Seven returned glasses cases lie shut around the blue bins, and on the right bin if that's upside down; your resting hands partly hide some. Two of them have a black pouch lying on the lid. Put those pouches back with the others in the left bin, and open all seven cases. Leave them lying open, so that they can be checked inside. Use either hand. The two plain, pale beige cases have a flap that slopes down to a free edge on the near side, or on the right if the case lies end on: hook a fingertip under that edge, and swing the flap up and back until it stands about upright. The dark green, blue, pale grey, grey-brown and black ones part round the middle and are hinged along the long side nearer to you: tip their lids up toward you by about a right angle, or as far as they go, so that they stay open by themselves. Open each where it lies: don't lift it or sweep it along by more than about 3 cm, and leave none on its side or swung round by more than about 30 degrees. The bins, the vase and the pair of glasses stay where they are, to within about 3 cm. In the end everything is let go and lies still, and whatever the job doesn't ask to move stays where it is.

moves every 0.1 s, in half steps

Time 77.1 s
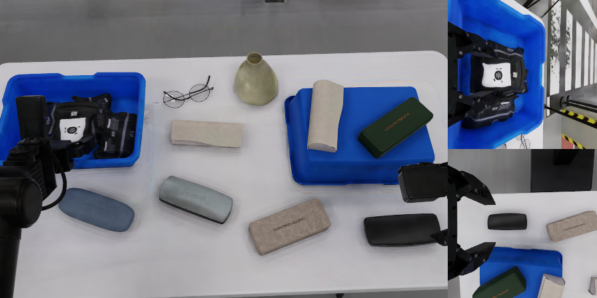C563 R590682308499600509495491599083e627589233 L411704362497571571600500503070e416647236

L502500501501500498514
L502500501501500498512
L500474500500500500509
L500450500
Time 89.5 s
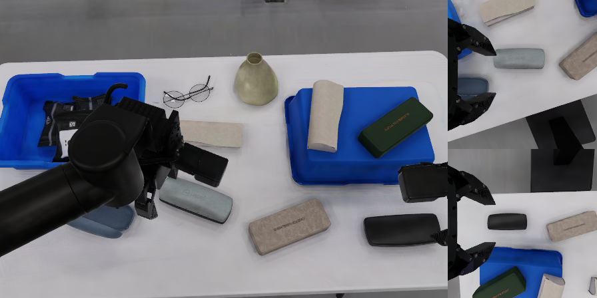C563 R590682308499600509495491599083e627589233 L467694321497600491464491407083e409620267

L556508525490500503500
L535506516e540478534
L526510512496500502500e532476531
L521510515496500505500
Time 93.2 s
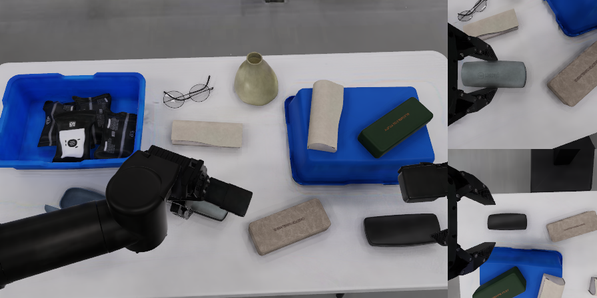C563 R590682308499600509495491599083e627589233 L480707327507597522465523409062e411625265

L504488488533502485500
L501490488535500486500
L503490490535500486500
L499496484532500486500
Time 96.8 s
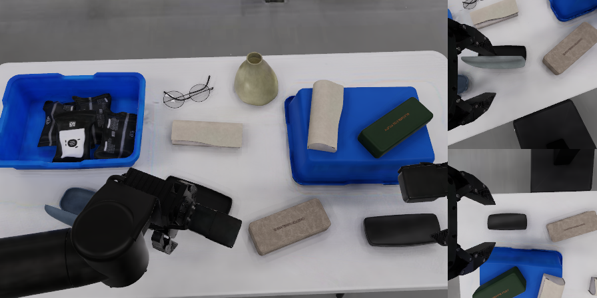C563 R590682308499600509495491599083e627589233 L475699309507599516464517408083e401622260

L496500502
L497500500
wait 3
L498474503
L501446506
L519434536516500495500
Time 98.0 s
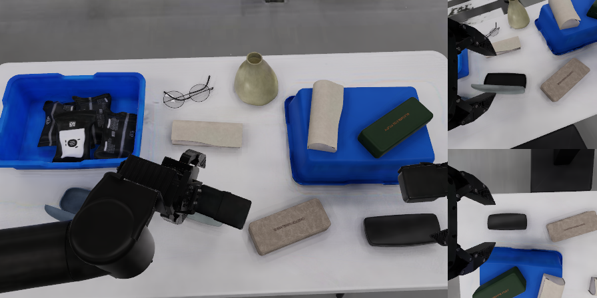C563 R590682308499600509495491599083e627589233 L481686322513593535467537413083e402620263

L528508550517498493500
L531510562521498491500
L528514550517498493500
L525514550517498493500
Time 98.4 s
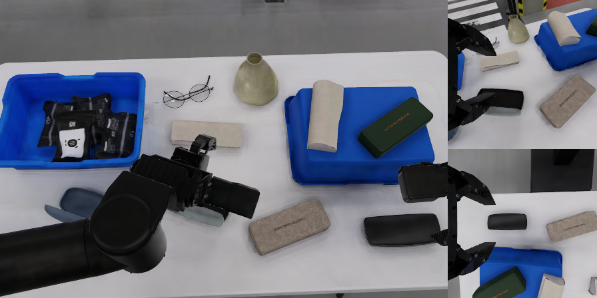C563 R590682308499600509495491599083e627589233 L487688335518585550471553420083e407625262

L532516558521500491500
L525518550517498493500
L525520548517498493500
L529518553520498492500
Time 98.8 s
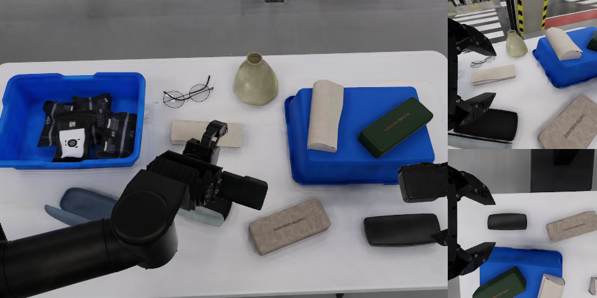C563 R590682308499600509495491599083e627589233 L494690347522575562475566429083e413630261

L523520546516498495500
L516512526510498497500
L509510521507498497500e519516491
L514510525511500495500
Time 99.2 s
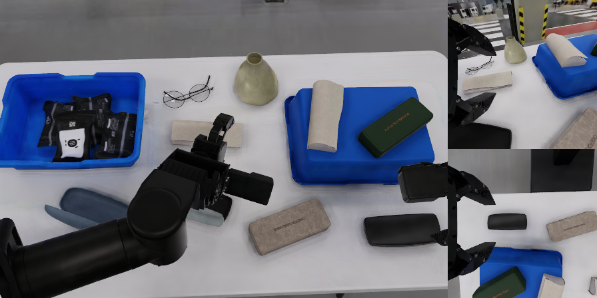C563 R590682308499600509495491599083e627589233 L497692354524568569477573435083e418633260

L511514523508500496500
L509512519507498497500
L508506516505498496500
L509508511504500498500
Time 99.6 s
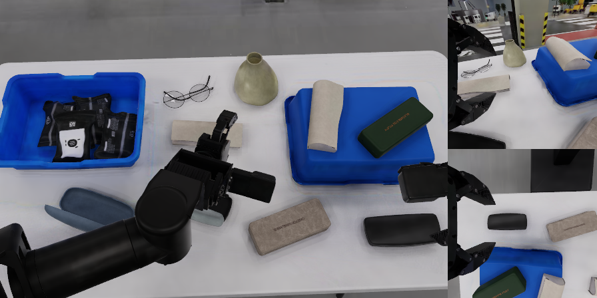C563 R590682308499600509495491599083e627589233 L499694357525565572479576439083e420635260

L506506512
L509506511504500498500
L508504513505500496500
L505508506
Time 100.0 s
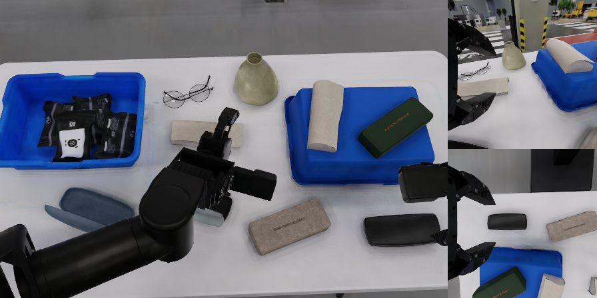C563 R590682308499600509495491599083e627589233 L500695360525562574480579442083e422636260

L503504502
hold
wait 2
L498530506
L495558514500502500500
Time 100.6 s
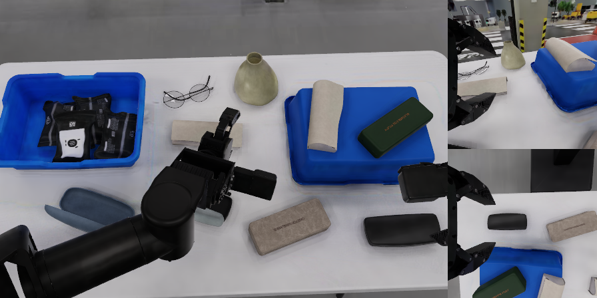C563 R590682308499600509495491599083e627589233 L501697361526561575480579442083e424636260

L490550507
L493530510
L502522514
L500516520
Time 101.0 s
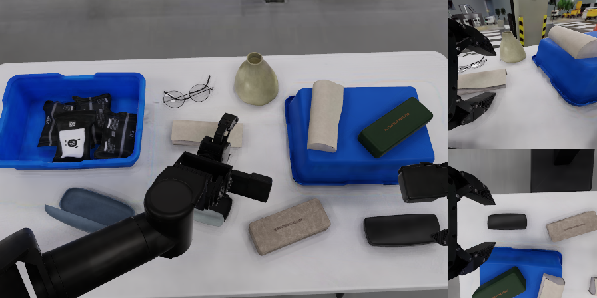C563 R590682308499600509495491599083e627589233 L500705363526562574480579442083e427637260

L500506524
L500496520
L500494510
L501490506
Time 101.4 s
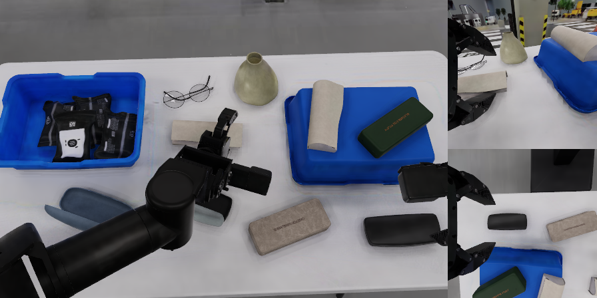C563 R590682308499600509495491599083e627589233 L500705366526562574480579442083e429636261

L500484503
L503466520
L500454537
L502454541
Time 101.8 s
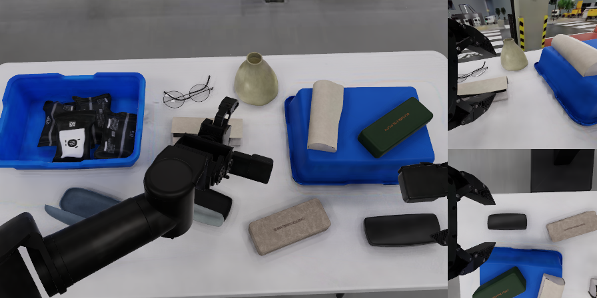C563 R590682308499600509495491599083e627589233 L500700370526562574480578441083e429634264

L503468534
L502480531
L503482534
L501488536
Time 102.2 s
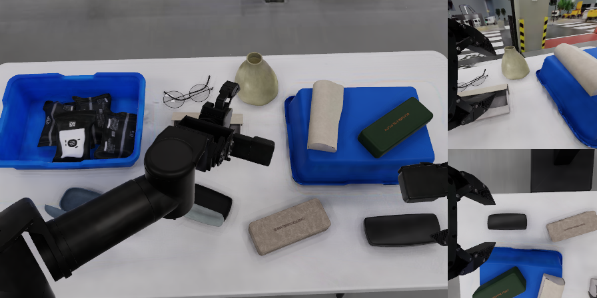C563 R590682308499600509495491599083e627589233 L501695377526562574480579442083e432631268

L501492536
L498496523
L499498522
L501502523
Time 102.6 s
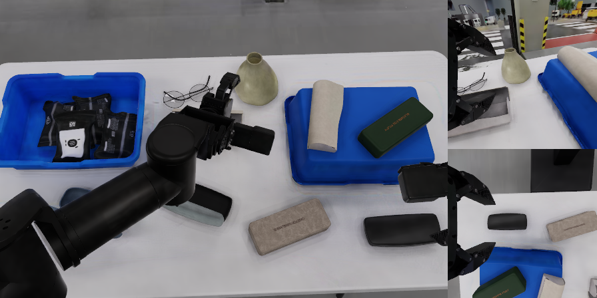C563 R590682308499600509495491599083e627589233 L501695382526562574480579442083e435629270

L502500524
L499500514
L500502510e505486511
L501504513e509486511
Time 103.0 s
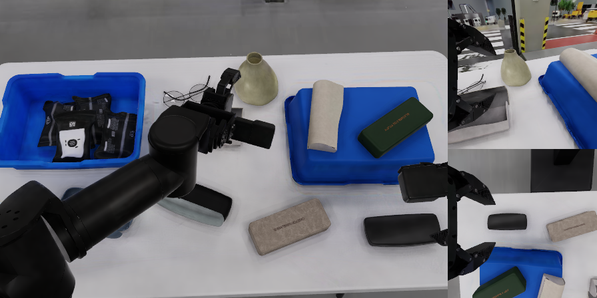C563 R590682308499600509495491599083e627589233 L501695385526562574480579441083e438627272

L499502514
L501504513
L499506514
L499504509
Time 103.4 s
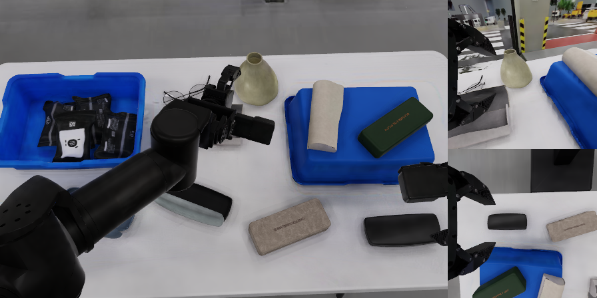C563 R590682308499600509495491599083e627589233 L501696388526562574480579442083e441625273

hold
hold
hold
R500530500 L501486486
R500560500 L498474472
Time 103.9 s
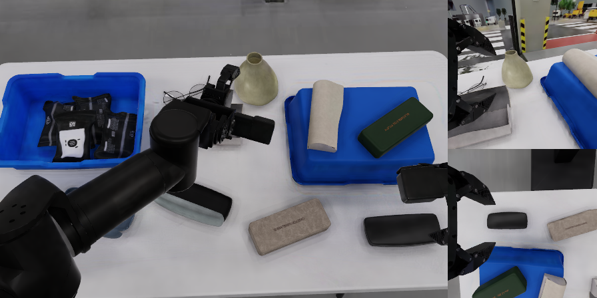C563 R590685309499600510495490599083e627590233 L501694386526562574480579442083e439626273

R497558493 L501478471
R499552494 L503468465
R500558500498502499500 L500452456
R499558494 L501452461
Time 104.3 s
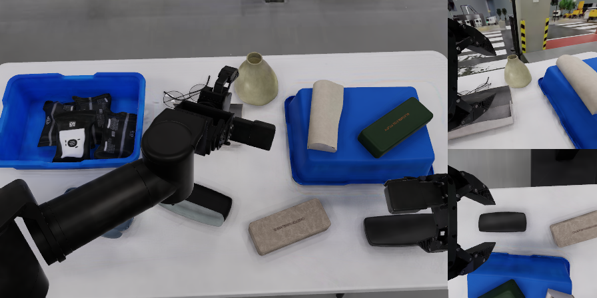C563 R590697308500600509496491600083e625595236 L500687379526562574480579441083e429627270

R499532494 L482470460497498498500
R500510497 L457484457492492497500
L443486456492488497500
L448482455492488497500
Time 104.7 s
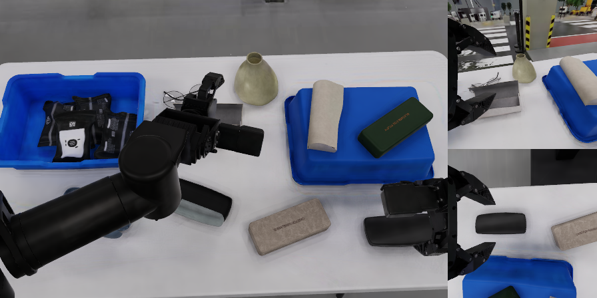C563 R590699308500600508496492600083e625597236 L491683371522565573485576436083e419627267

L448482455492488497500
L449480458492490497500
L447482457491490496500
L447482457491488496500
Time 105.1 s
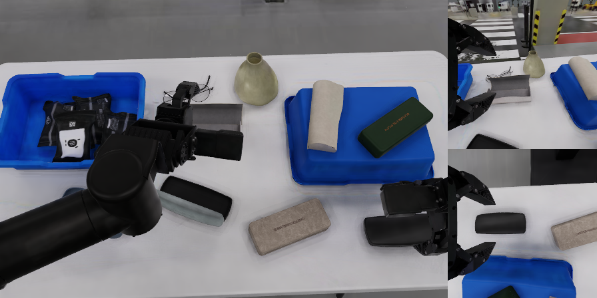C563 R590699308500600508496492600083e625597236 L481680363518569570491572431083e410627263

L446484456491488496500
L447484457492488497500
L446484456492488497500
L448484455491490496500
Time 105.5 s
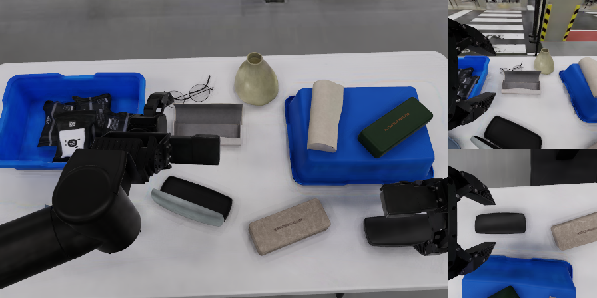C563 R590699308500600508496492600083e625597236 L468676353513574566500567426083e401625257

L446484456491488496500
L444482457492488497500
L448484455491488496500
L446484456491488496500
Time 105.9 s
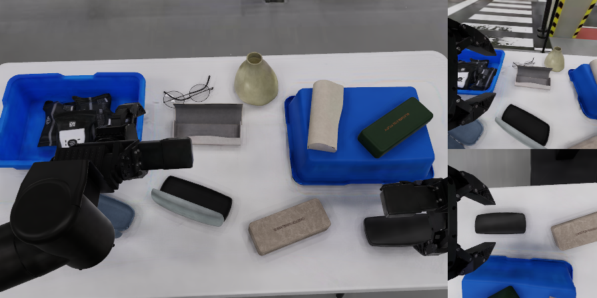C563 R590699308500600508496492600083e625597236 L456673344509578562509562422083e393622252

L446482456492488497500
L444482457492488497500
L447484457491488496500
L444484457491488496500
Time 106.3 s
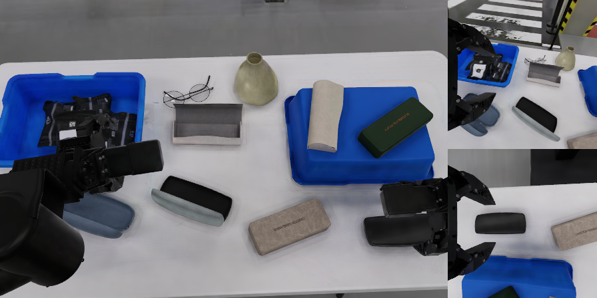C563 R590699308500600508496492600083e625597236 L444670335505582558518556419083e386618246

L446482456492488497500e472490460
L446482456492488497500e473490458
L446486456491488496500
L442484458490488497500
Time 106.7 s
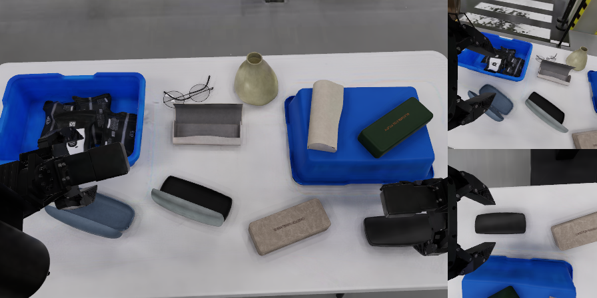C563 R590699308500600508496492600083e625597236 L433667326503585552526550417083e380615237

L444482457491488499500
L444482457492488497500
L450484459492490497500
L466488475496492499500
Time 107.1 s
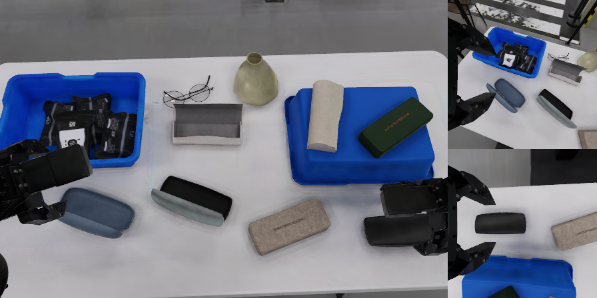C563 R590699308500600508496492600083e625597236 L422664318500588547533545417083e375609230

L474492478497494498500
L475494477495494496500e493496473
L472490480496494499500e493496475
L480494483
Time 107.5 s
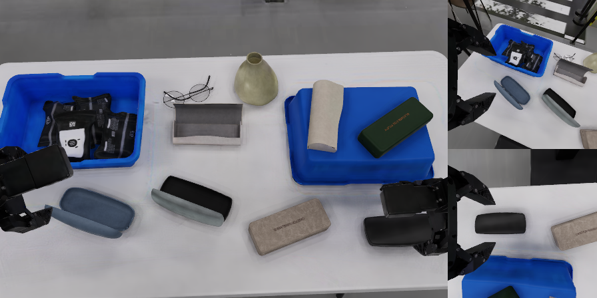C563 R590699308500600508496492600083e625597236 L418663314500590544537541417083e373608226

L482494487500496500500
L487496488498496499500
L487496491
L489496492497498500500
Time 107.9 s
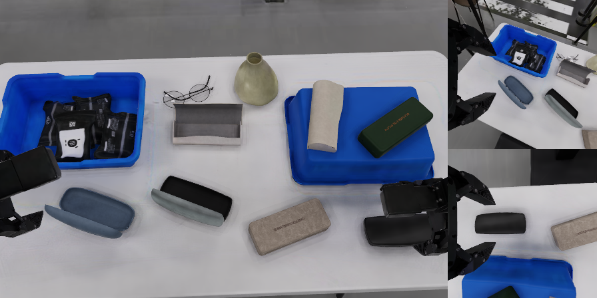C563 R590699308500600508496492600083e625597236 L414662312499590543539540417083e372607222

L490496490
L490496490498498499500
L495498494
hold
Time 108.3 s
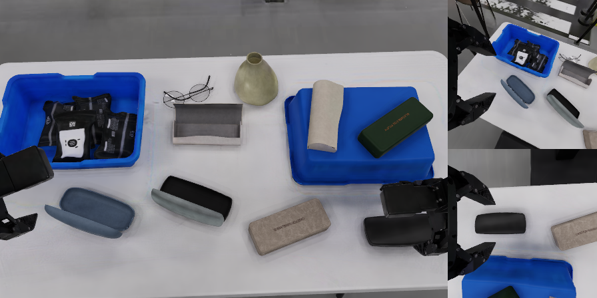C563 R590699308500600508496492600083e625598237 L412661311499590543541539418083e372606221

hold
hold
R502530504
R503558507502498501500
R501552498
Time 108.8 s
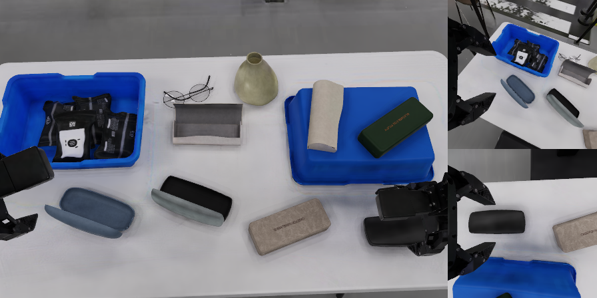C563 R589705309499600510495490599083e624600238 L413661311499590543540539417083e372606221

R502534497498498499494
R500528500500498500494
R498518499499500502488
R502506497497500500488
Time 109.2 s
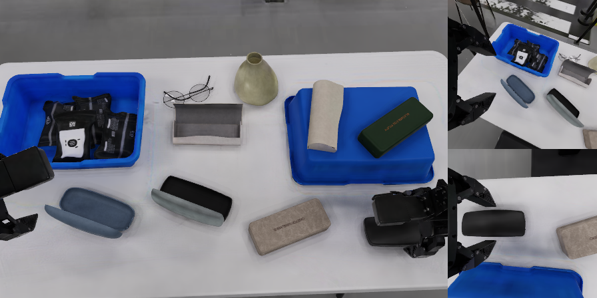C563 R590711308499600509495491599074e622603238 L413661311499590543540539417083e372606221

R500500500500500500488
R499498502500500500488
R497498500500500500488
R497498500500500500488
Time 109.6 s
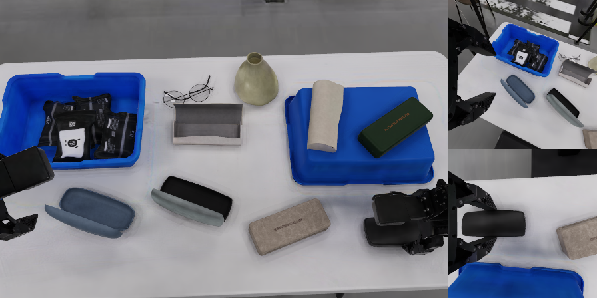C563 R590711308499600508495492600063e622603239 L413661311499590543540539417083e372606221

R499498502500500500488
R499498502500500500494
R499498502500500500494
R499494502516500502494
